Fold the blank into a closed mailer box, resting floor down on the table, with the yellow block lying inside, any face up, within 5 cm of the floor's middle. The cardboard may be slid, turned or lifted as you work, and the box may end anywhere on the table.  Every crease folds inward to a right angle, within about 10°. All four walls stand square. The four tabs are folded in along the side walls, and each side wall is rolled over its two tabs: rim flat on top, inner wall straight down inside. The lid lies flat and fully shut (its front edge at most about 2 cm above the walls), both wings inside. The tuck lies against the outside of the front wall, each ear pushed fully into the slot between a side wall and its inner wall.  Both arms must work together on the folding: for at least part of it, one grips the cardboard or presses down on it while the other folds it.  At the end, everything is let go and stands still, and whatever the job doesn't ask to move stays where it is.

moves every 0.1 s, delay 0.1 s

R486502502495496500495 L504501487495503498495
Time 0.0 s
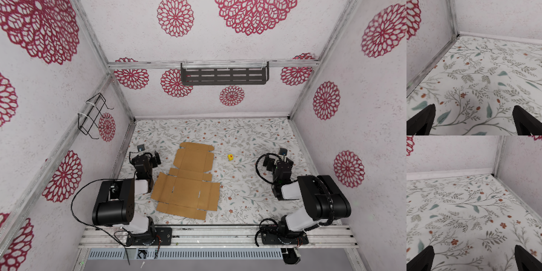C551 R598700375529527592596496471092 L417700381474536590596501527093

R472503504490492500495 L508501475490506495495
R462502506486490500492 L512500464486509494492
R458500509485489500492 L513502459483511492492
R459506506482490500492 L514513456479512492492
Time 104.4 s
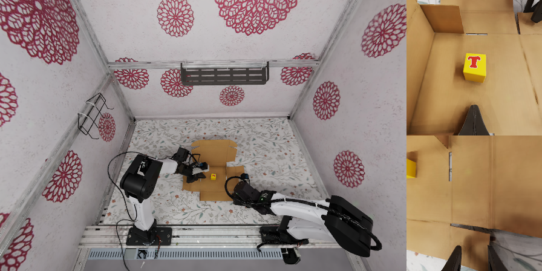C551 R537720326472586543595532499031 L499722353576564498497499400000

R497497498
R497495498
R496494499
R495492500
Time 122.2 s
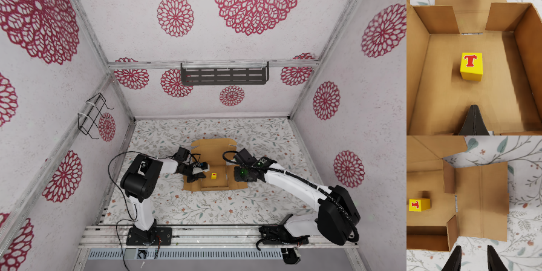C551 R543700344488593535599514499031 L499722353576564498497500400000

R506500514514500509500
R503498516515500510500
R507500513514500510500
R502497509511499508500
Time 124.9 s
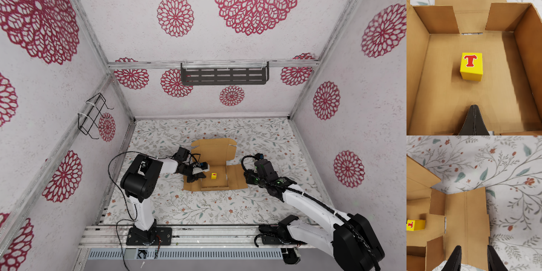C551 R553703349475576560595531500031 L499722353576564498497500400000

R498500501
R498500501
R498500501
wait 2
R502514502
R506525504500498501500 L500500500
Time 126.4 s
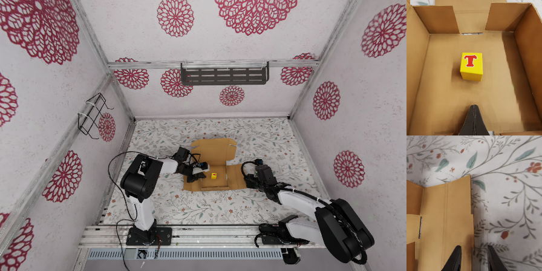C551 R556717350474576559595532501031 L499722353576564498497500400000

R497508502
R497510501
R497510500
R497506501
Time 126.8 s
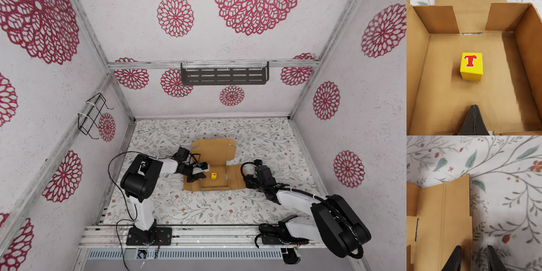C551 R555719350474576560595532502031 L499722353576564498497500400000

R497502501
R498501500
R498502500
R498502499
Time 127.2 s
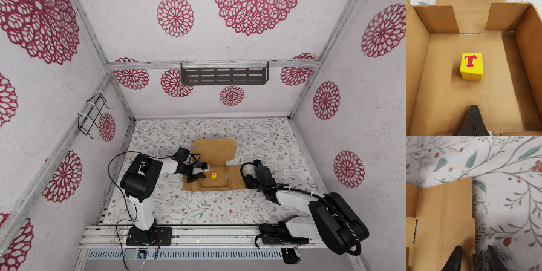C551 R555719351473575560595532502031 L499722353576564498497500400000

R498502499
R498502499
R498502499
R499503499
R499502499
R499502499
R499501499
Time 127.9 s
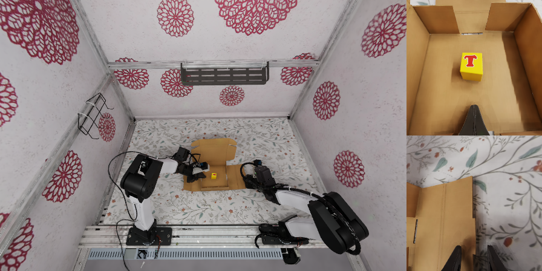C551 R555720351473575560595532502031 L499722353576564498497500400000

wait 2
R495501499
R491501499
R488501499
R488501500
R492501501
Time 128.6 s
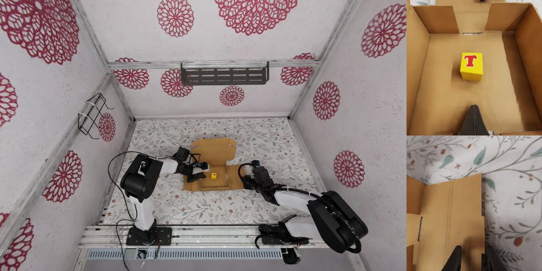C551 R552720350472575560595532505031 L499722353576564498497500400000

R496501501498503500500
R498497501498503500500
R497493501
R495489501
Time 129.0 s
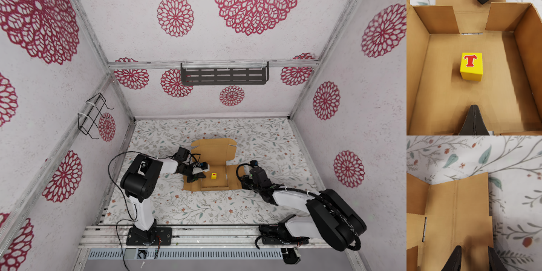C551 R550720350472575561595532504031 L499722353576564498497500400000

R493485501
R489482501
R486481501
R483482501
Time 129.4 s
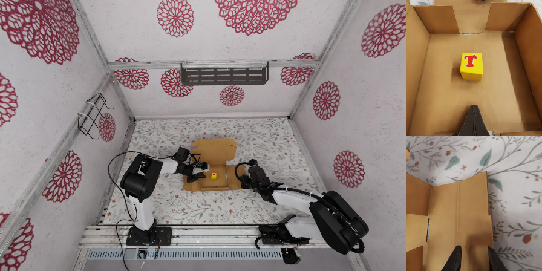C551 R549717350475576560595530502031 L499722353576564498497500400000

R483484501
R487488501
R497493502499502502495
R504496502499502502495
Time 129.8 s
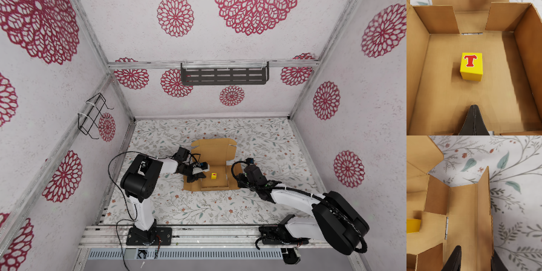C551 R544714350472575560595532504030 L499722353576564498497500400000

R506498502499502502494
R507499501499502503500
R508500501500501503500
R507501500
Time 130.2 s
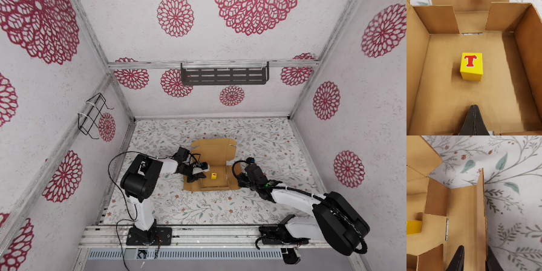C551 R545714350472575559594533503024 L499722353576564498497500400000

R504499501500500502495
R500497502501500502495
R500496502501500501492
R500496502501500501492
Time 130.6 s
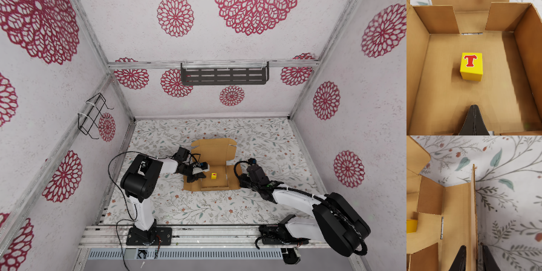C551 R546715350471575559594534502019 L499722353576564498497500400000

R501496502501500501492
R500496502501500501494
R501496502501500501495
R501496502501500501495
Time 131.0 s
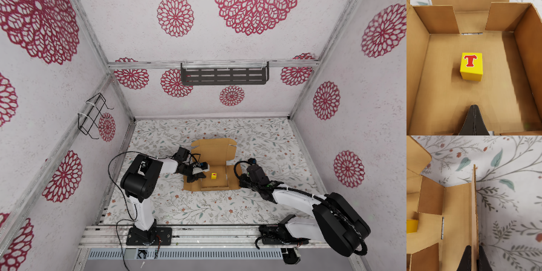C551 R546715350471575559594535502007 L499722353576564498497500400000

R501496502501500501495
R503497502
R503497502
R503497502
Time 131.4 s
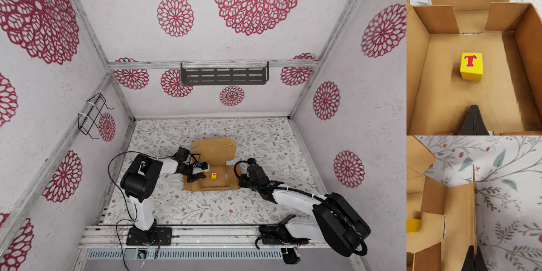C551 R546714350469575559593536503002 L499722353576564498497500400000

R503498502501501499506
R503499502
R503499502
R503499501
R503499502
R503499502
R503500502
R503500502
R503500502
R503500502
R503500502
R502500502
R502500502
R500493501501501496500
R499487501501501493500
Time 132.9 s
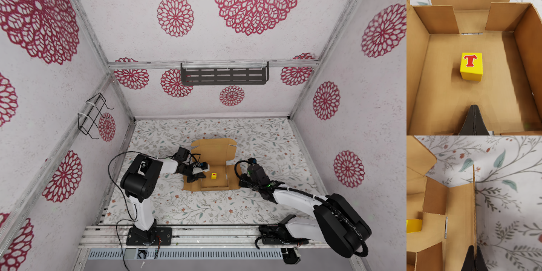C551 R546714350469575559593537503002 L499722353576564498497500400000

R495481501501501490500
R494478502502502488500
R490477501502502487500
R487477501502502487500
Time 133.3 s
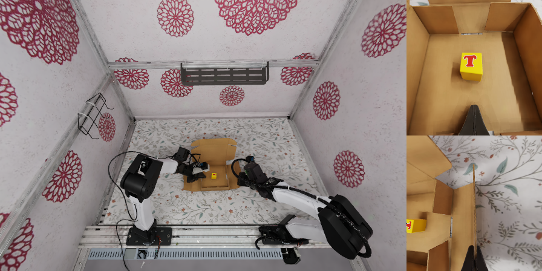C551 R544709350475577559596529503002 L499722353577564497497500400000

R484479501502502486500
R483483501501502486500
R488488502501502490500
R488490501501502491500
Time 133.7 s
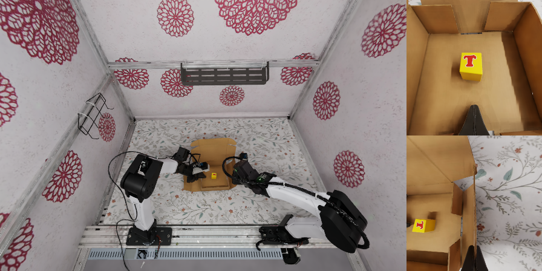C551 R538703350484579559599517504002 L499722353577564497497500400000

R488492501501502492500
R485492501501502492500
R487493500501502495500
R488494500501502497500
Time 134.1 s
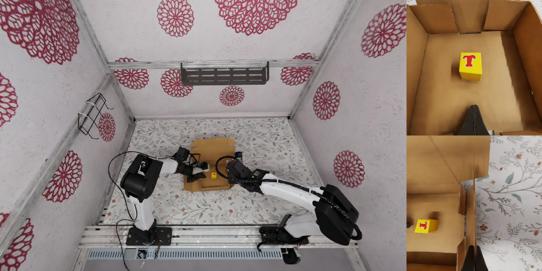C551 R535702350491580560600507505002 L499722353577564497497500400000

R489495500501502497500
R487495500501502497500
R485495500501502498500
R485496500501502498500
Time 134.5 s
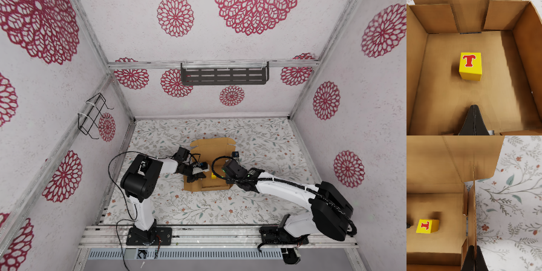C551 R533701350495580560600502505002 L499722353577564497497500400000

R487496500
R490496501
R492496501
R493496501
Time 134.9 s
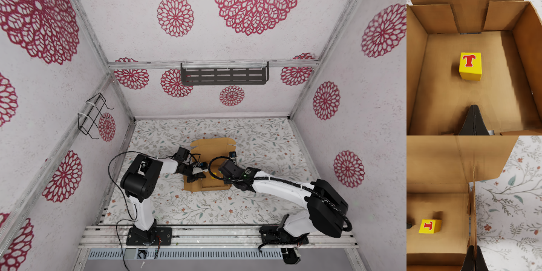C551 R531701350498580560600500505002 L499722353577564497497500400000

R492496501
R492496501
R492496501
R493496501
R493496501
R494497501
R494497501
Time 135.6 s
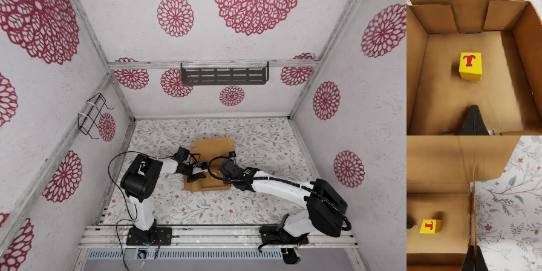C551 R531701350498580560600499505002 L499722353577564497497500400000

R494497501
R494497501
R494497501
R494497501
R496497501
R498497501
R499498501
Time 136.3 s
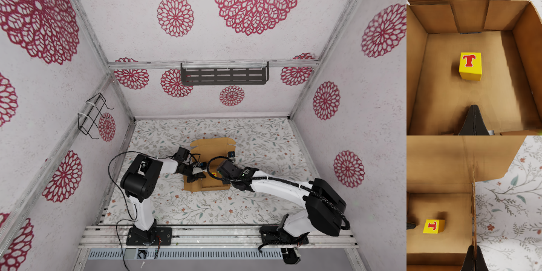C551 R530701350497580560600500504002 L499722353577564497497500400000

R499498501
R499498501
R499498501
R499498501
R500498502
R500498502
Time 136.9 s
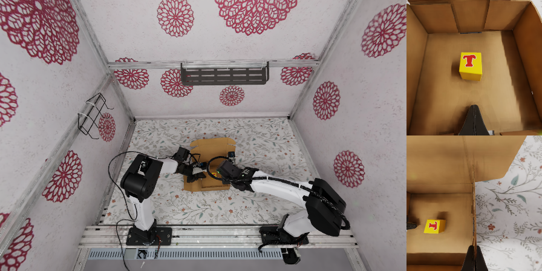C551 R530700349497580560600500504002 L499722353577564497497500400000

R500498502
R500498502
R500498502
R500498502501501500518 L500499500
R500499502501501500518 L500498500
R498499501500500505516 L500498500
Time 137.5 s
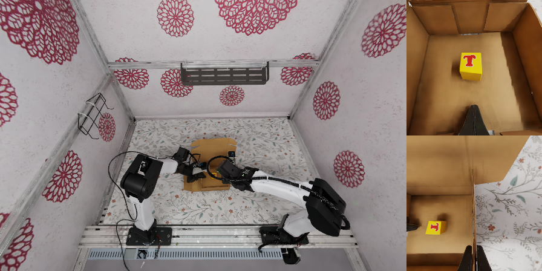C551 R529699350498579561600501502013 L499722353577564497497500400000

R497503497498498508505 L500498500
R492505494497497515500 L500498500
R488505491496496521500 L500498500
R486509491495496524500 L500498500
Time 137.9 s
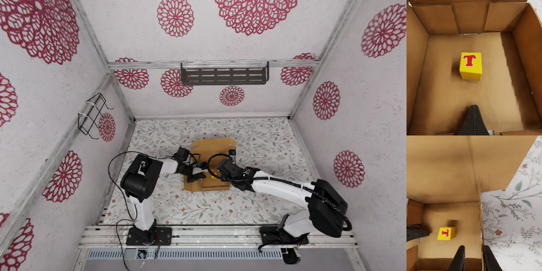C551 R527697352491576564599511500023 L499722353577564497497500400000

R481510492495495526500 L500498500
R479514492495494526500 L500498500
R479516491495494525500 L500498500
R481515492496494521500 L500498500
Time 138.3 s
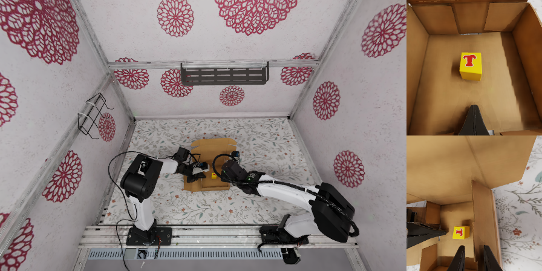C551 R524699351475573563594534499023 L499722353577564497497500400000

R482513492497494518500 L500498500
R485513493498494512500 L500498500
R488516493498494507500 L500498500
R502515495497494501525 L500498500
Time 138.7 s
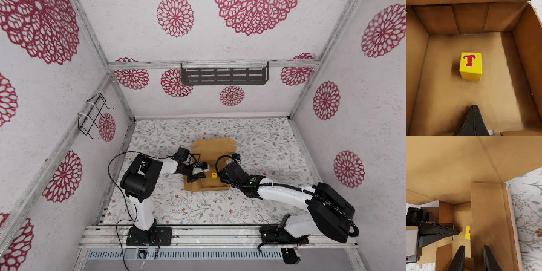C551 R519701351463568563587549498023 L499722353577564497497500400000

R516513495497493497525 L500498501
R523512494497493493527 L501498501
R525510492497493490515 L501498501
R523511488497492488508 L501498501
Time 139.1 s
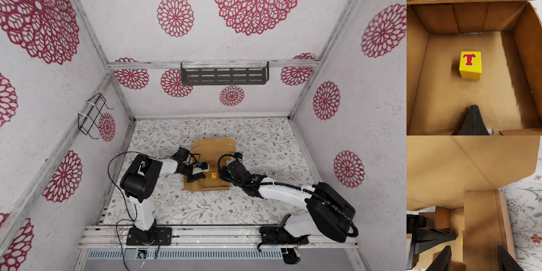C551 R523701354464567564587549497057 L499722353576565497497499400000

R524513487496492486500 L501498501
R519519488496492488500 L501498501
R514523488496493491500 L501498501
R509526489496493493500 L501498501
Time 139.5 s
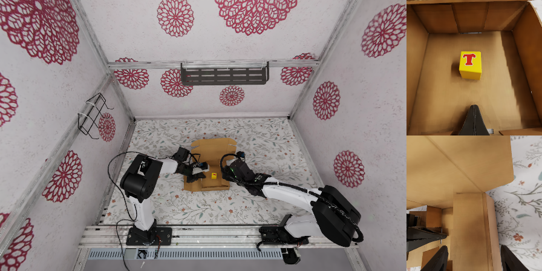C551 R527701353468570564590543499061 L499722353576565497497499400000

R508525489496494494500 L501498501
R506524490497494494500 L501498501
R505523492497494495500 L501498501
R505524492497494495500 L501498501
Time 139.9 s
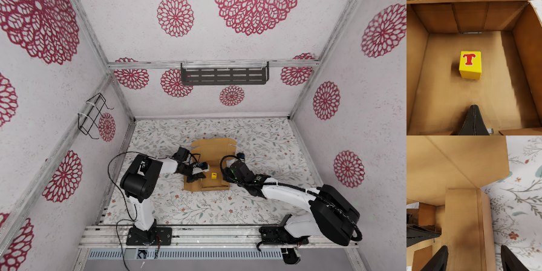C551 R528704352469572563591540499061 L499722353576565497497499400000

R505525492497494496500 L501498501
R505523491498495496500 L501498501
R505520491498495496500 L501498501
R504516492498495496500 L501498501
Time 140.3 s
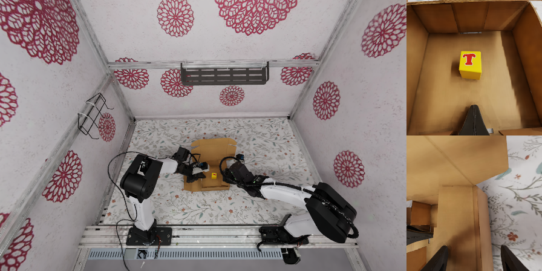C551 R529707352470572562592539499061 L499722353576565497497499400000

R504515492498494497500 L501498501
R504515491497494496500 L501498501
R504515491497494496500 L501498501
R504516490497494496500
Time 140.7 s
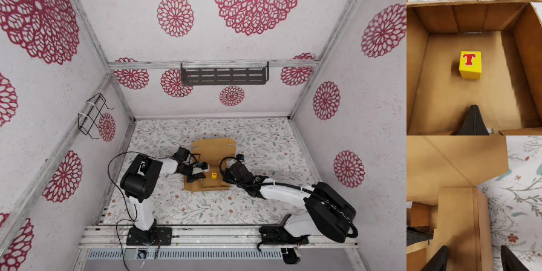C551 R528707353470572563592540499061 L499722353576565497497499400000

R504516490497494496500
R504515490497494496500
R504516490497494496500
R504516490497494496500
R504516490497494496500
R505516490497494496500
R505516490497494496500
R504513491497495497500
R502511493497496498500
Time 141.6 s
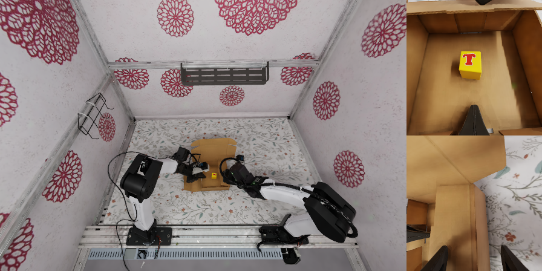C551 R529708352470572563592538500061 L499722353576565497497499400000

R502510493497496498500
R502510493497496498500
R502510493497496498500
R502510493497496498500
R502510493497496498500
R501509493497496498500
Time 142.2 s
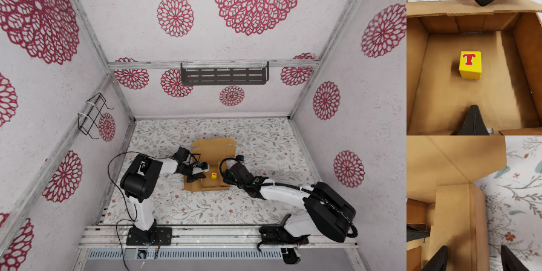C551 R529709352470573562593538501061 L499722353576565497497499400000

R501507495498497499500
R501504497
R501503498
R500502499
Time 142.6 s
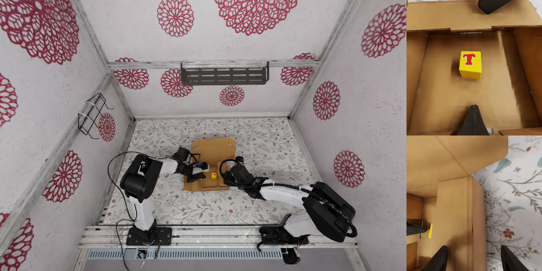C551 R529710351470574560593536502061 L499722353576565497497499400000

R500500499
hold
R497500500499499500495 L500493501
R495501500498499499495 L500487501
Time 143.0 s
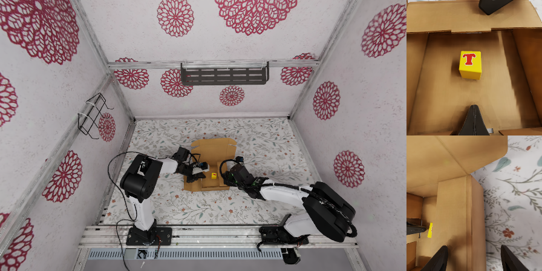C551 R530711350470574560593536502061 L499722353576565497497499400000

R493500501498499499492 L501487501
R490498502498499499492 L503487501
R490498503497498496492 L505486503502501496500
R492501504496498494492 L506486504502502495500
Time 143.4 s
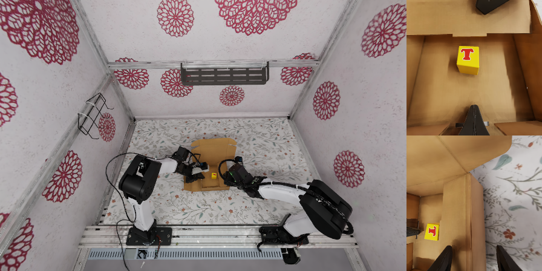C551 R529712351471576558594535502050 L497722352573568497499497400000

R494505503494497491492 L507485505503502494500
R497507502494497490492 L507484505503502494500
R500510502493497486492 L503482504503502494500
R502511502493497482492 L499478504503502494500
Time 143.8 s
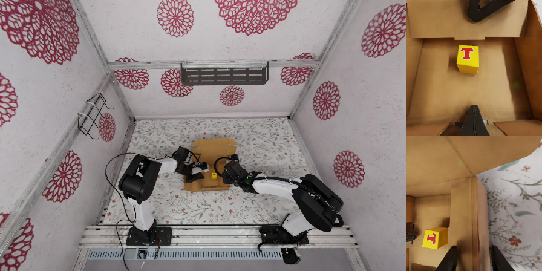C551 R527714353475580554596528502039 L497721352572569496499496400000

R504510500495498479492 L497475505504502494500
R508508498497499477492 L497474504504502494500
R511506496499500479492 L497475503503503494500
R512504496500500482492 L497476501503504494500
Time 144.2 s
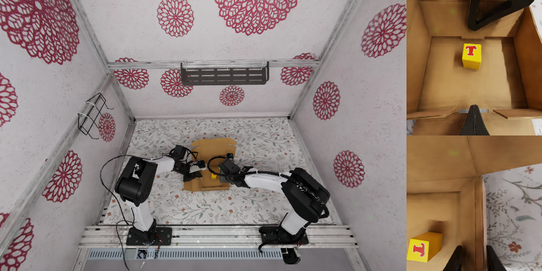C551 R526717354488586550599512503027 L494718353572569498500497400000

R512502497500501486492 L496476501502504493500
R511500498500501489492 L497476500502504493500
R508498499500501492492 L501479500502504493500
R505497499501500494492 L503478500503504492500
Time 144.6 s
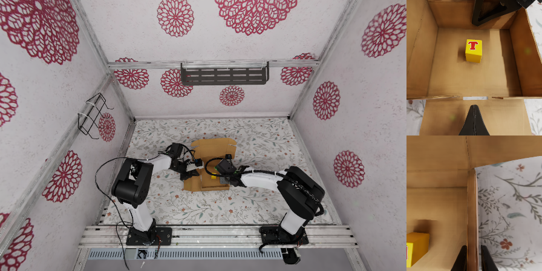C551 R528718354497587549600502503016 L490715353571570498501497400000

R503497499501500496494 L503479499503504492500
R503497499501500496500 L502478500503503492500
R503497499501500496500 L502477501503503492500
R502497499501500497500 L503477502503504492500
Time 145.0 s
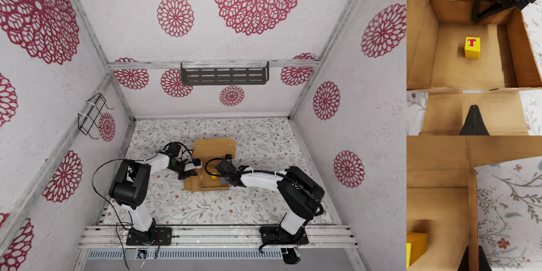C551 R529718354498587549600500503007 L487713353571570498500497400000

R502497499501500497500 L503477502503504491500
R502497499500500497500 L504479502503504491500
R502497500501500497500 L506482500502503491500
R502497499501500497500 L508483500502503492500
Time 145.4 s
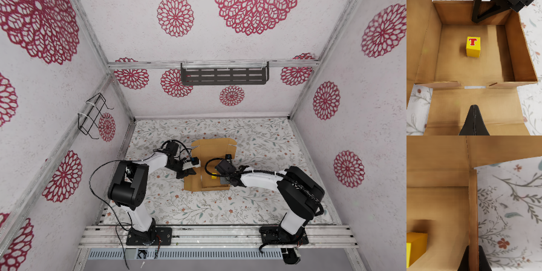C551 R529718354498587549600500503007 L485711353571570498500497400000

R502497499501501497500 L509483501503503492500
R502497499500501497500 L510483502503503492500
R502497499500501497500 L510484503504503492500
R502497499500501497500 L510484503504503492500
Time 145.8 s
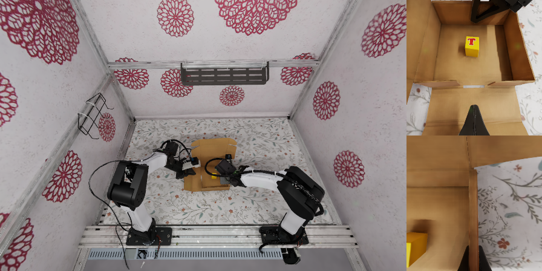C551 R529718354498587549600500503007 L485711353571570497500496400000

R502497499500501497500 L510484503503503492500
R502497499501501497500 L510484502503503492500
R502498500 L510484503503503492500
R502499500 L510485503503503492500
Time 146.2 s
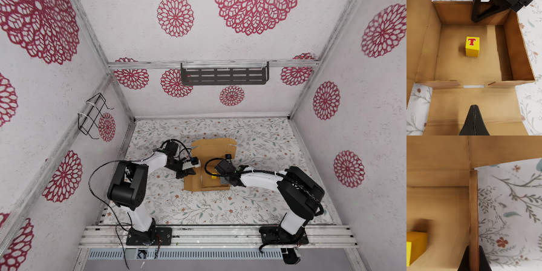C551 R529718353500587549600498504007 L485711353571570497500496400000

L510485503504503492500
L510485503504503492500
L509485502503503492500
L509486502503503492500
L509486502503503492500
L510485502503503492500
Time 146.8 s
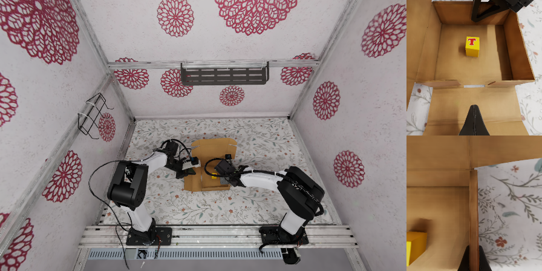C551 R529718353501587550600497503007 L485711353571570497500496400000

L510486502503503492500
L510485502503503492500
L509485502503503492500
L510485502503503492500
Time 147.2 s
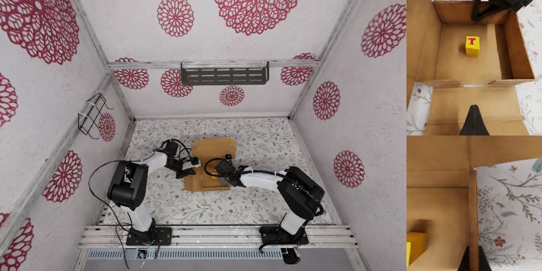C551 R530718353501587550600497503007 L485711353571570497500497400000

R499499500499499500523 L510485503503503492500
R499499500500499500523 L510485503503502492500
R499500500500499500513 L510485503503503491500
R499500500 L510486502503502492500
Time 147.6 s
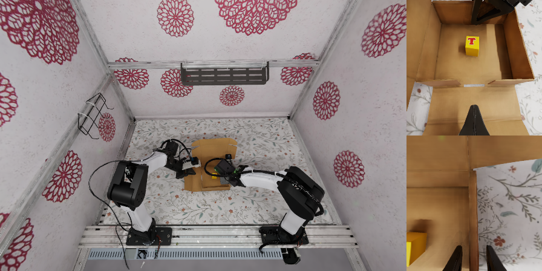C551 R530717353502587550600497503029 L485711353571570497499496400000

L509486502503503492500
L509486502503502492500
R499492499 L509486502503502492500
R499483498502499501500 L509486502503502492500
R499474497503499501500 L509486502503502492500
R499468497504499502500 L509486502503502492500
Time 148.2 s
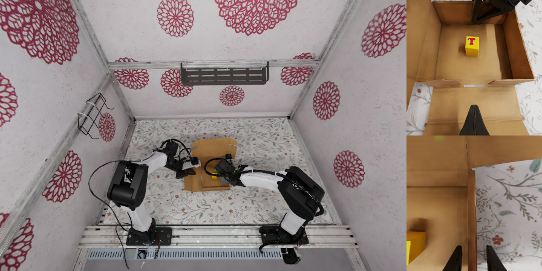C551 R530717353503587549600495503029 L485710353571570497499497400000

R500454491510500507500 L509487502502502492500
R501446484514501511500 L507491501502502494500
R501459483513494510506 L505495501501502496500
R503479487508488507506 L503496501
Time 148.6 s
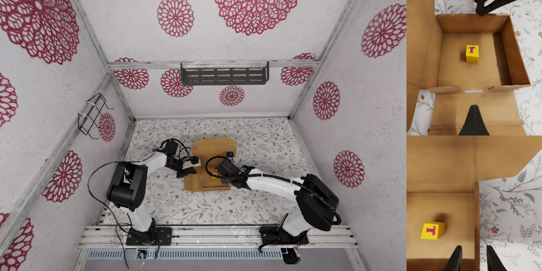C551 R528703350496581558600502505030 L487708353575566497498498400000

R502499492505483503500 L503497501
R498504494504478502500 L502497501
R492499496504475504500 L502498501
R489493497505474507500 L502498501
